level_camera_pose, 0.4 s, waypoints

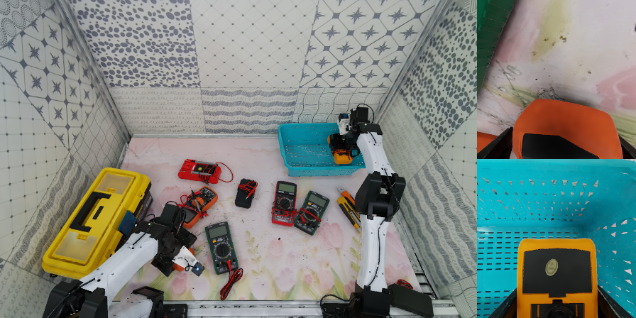R 438 798 725, 2 86 52, 100 -5 3, 68. L -187 858 279, 13 99 11, -57 16 -81, 92. Camera 889, 0 78 63, 100 -1 0
R610699431502586552600495503068 L453714320513599511443516419092

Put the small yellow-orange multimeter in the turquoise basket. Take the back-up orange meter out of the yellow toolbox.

R608707434499582558600498504026 L453708320515598513444519420093
